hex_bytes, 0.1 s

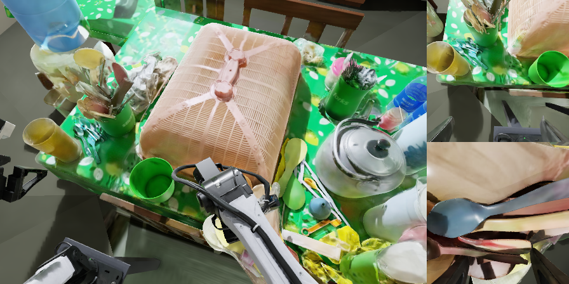R 63 644 90, 22 97 -7, 25 -13 -96, 66. L -406 454 174, 20 83 52, 94 -1 -34, 92. Camera 768, 0 89 46, 100 0 0

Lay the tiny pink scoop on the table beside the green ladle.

8007FF7E98097E881A564800800800800800800000
